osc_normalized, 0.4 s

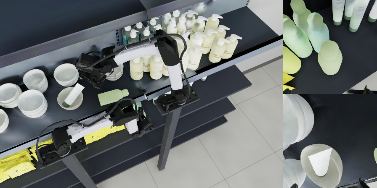R 213 85 151, 41 33 -85, -60 -61 -53, 65. L 130 -148 -302, 68 -39 -62, -51 -86 -1, 80. Camera -516 156 1116, 48 -23 -84, -43 -90 0

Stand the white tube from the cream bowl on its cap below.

[0.004, 0.003, 0.000, -0.007, -0.006, -0.002, -0.40, 0.000, 0.000, 0.000, 0.000, 0.000, 0.000, -0.73]
